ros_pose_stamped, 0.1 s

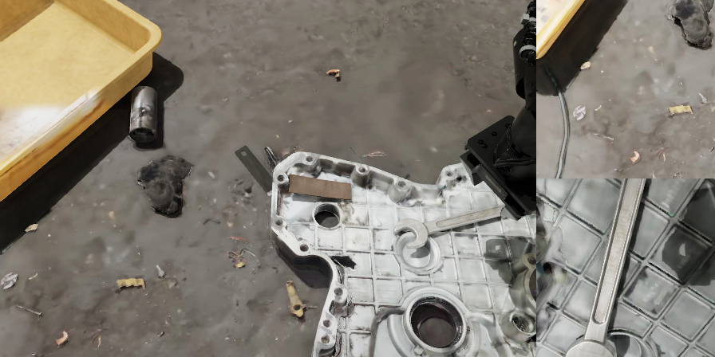R 392 -287 136, 5 -8 -100, -84 -54 0, 47. L 274 271 312, 48 -1 -87, -2 -100 0, 94. Camera 98 -18 699, 48 2 -88, 3 -100 0
right_pose: {position: {x: 0.3916, y: -0.2873, z: 0.1364}, orientation: {x: 0.877, y: -0.479, z: 0.041, w: 0.022}}
right_gripper: {position: 0.0472}
left_pose: {position: {x: 0.2743, y: 0.2709, z: 0.3118}, orientation: {x: 0.968, y: -0.009, z: 0.250, w: 0.004}}
left_gripper: {position: 0.0940}

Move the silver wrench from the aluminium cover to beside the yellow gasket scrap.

right_pose: {position: {x: 0.3993, y: -0.2900, z: 0.1224}, orientation: {x: 0.845, y: -0.535, z: 0.014, w: 0.012}}
right_gripper: {position: 0.0459}
